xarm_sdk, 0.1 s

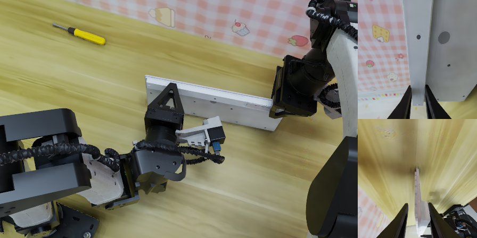R 354 -113 107, -17 21 -96, -98 -16 14, 37. L 304 84 112, 98 17 -12, -12 -1 -99, 24. Camera 39 -33 764, 31 12 -94, 36 -93 0
right.set_servo_cartesian([354.3, -112.7, 106.7, 172.0, 13.1, -82.8])
right.set_gripper_position(337)
left.set_servo_cartesian([303.5, 83.6, 112.2, -97.0, 0.5, -80.1])
left.set_gripper_position(215)

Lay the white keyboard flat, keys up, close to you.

right.set_servo_cartesian([354.4, -109.4, 105.4, 171.8, 13.9, -82.7])
right.set_gripper_position(324)
left.set_servo_cartesian([303.8, 83.7, 112.2, -97.0, 0.5, -80.1])
left.set_gripper_position(0)
